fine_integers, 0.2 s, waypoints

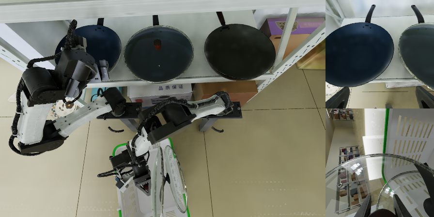R -346 87 324, -87 -33 -37, 34 13 -93, 32. L 106 275 596, 82 3 -57, 2 -100 -2, 94. Camera -249 -4 1082, 35 4 -94, 1 -100 -4
-34631,8739,32367,-12335,-17926,12181,3235,10647,27541,59622,-27579,-91,-14509,9394

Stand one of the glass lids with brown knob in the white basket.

-34334,8680,24484,-12342,-17969,12012,0,10646,27552,59622,-27575,-92,-14509,9400
